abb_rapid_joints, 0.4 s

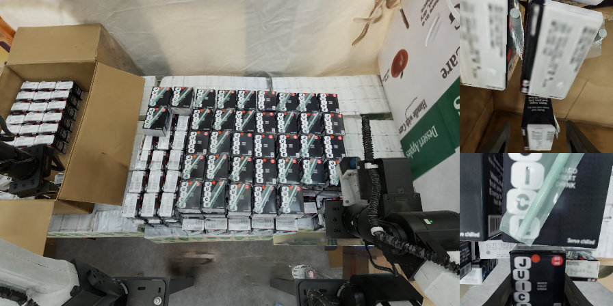R joints 3 49 21 -44 1 2, 164 -224 99, 30 -1 -95, 1 -100 1, 47. L joints 42 112 65 -46 7 -60, 249 428 62, 4 -12 -99, 98 21 1, 58. Camera 53 1 631, 43 1 -90, 1 -100 -1
T_ROB_R: MoveAbsJ [3.2,48.7,20.6,-44.2,1.4,2.5], vmax, fine, tool0;
T_ROB_R: g_MoveTo 47.5;
T_ROB_L: MoveAbsJ [42.2,111.8,65.4,-46.5,6.6,-60.1], vmax, fine, tool0;
T_ROB_L: g_MoveTo 57.6;

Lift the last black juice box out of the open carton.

T_ROB_R: MoveAbsJ [3.0,49.8,19.8,-41.0,1.3,2.4], vmax, fine, tool0;
T_ROB_R: g_MoveTo 41.4;
T_ROB_L: MoveAbsJ [42.3,114.3,66.5,-46.9,7.0,-60.5], vmax, fine, tool0;
T_ROB_L: g_MoveTo 57.5;
